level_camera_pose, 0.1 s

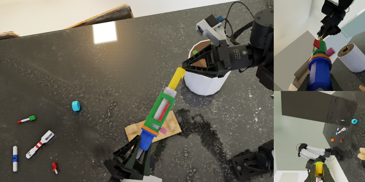R 79 507 273, -99 12 -8, 10 97 20, 13. L -32 558 100, 50 -24 83, 70 69 -22, 30. Camera 844, -8 92 38, 100 8 0
R520627318401512492510597520013 L492639275550476583570569478030

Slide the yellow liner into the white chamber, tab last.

R518628316401512492510597520012 L492639275550476583570568478000
